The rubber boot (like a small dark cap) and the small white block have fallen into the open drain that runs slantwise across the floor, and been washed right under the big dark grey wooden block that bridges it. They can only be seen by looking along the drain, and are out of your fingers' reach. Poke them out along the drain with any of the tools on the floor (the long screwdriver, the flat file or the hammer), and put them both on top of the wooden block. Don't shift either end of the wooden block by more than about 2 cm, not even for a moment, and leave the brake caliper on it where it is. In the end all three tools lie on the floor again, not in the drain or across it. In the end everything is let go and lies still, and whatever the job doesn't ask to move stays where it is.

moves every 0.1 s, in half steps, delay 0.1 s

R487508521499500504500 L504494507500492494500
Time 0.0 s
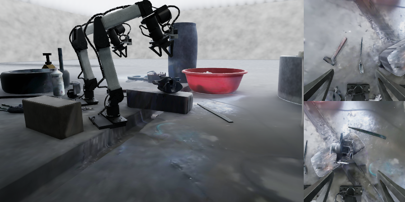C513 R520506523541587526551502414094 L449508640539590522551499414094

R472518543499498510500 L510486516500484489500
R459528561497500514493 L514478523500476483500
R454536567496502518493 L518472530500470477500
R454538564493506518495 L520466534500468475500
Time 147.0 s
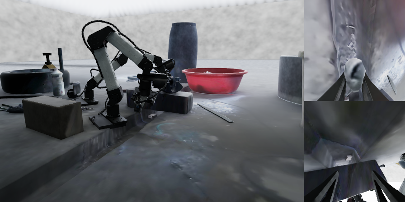C513 R490572522491582556405476521074 L536571630542591500583461461030

R511496511513514507500 L497506500
R509494514511510506500 L500506500
R507492513510510504500 L500506500
R507492513510510504500 L500506500
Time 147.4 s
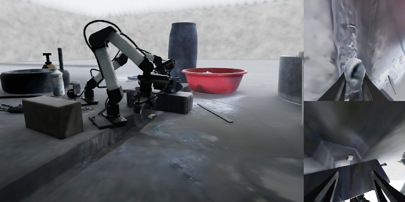C513 R491572522492582557406474523074 L536572630541591500584462461030

R507494513510508504500 L500504500
R506494511510506504500 L500506500
R504496507506504503500 L500504500
R503496503 L500504500
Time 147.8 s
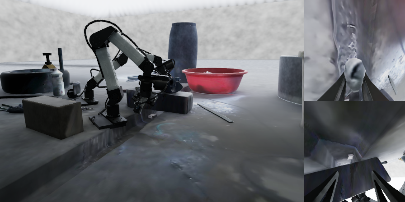C513 R491572523492579560408471525074 L536572630541591500584462461030

R503498500 L500504500
L501504501
hold
hold
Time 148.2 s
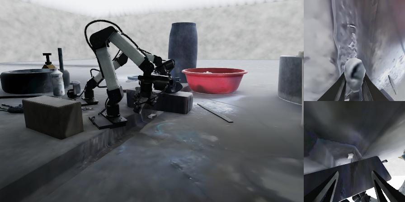C513 R491572523492579561408471526074 L536572630541591500584462461030

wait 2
L501506496
L503508489499500501490
L503512486499502501490
L504514482
L503514480500504503490
L506514475500506503490
L506514469500506503490
L507514465500508503490
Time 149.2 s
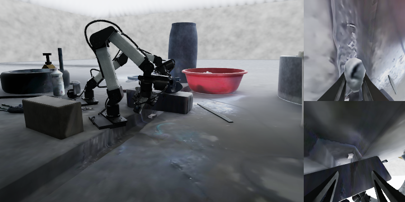C513 R491572523492579561408471526074 L536572629541591500584462460030

L507514462500508503490
L507514459500508503490
L508514458500508503490
L508514458500508503490
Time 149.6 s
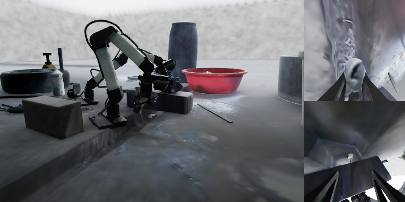C513 R491572523492579561408471526074 L537572625541591498582462458030

L508514458500508503490
L508512458500508503490
L508512458499508501490
L508512455500508500490
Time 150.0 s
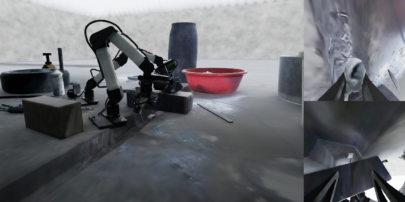C513 R491572523492579561408471526074 L538572620541591497581462455030

L507512465500506500490
L508512466500506500490
L508510469
L510510470500506500490
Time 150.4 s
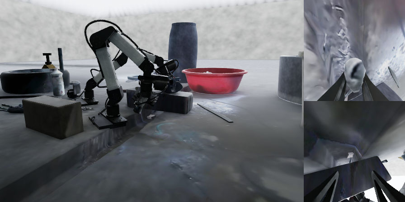C513 R491572523492579561408471525074 L538572616541591496580462453030

L508510469
L510508470
L510508470500506500490
L510508473
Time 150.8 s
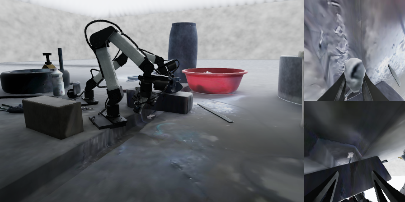C513 R491572523492579561408471525074 L539572613541591495579462452030

L508508480
L507508484
L508508489
L508508489
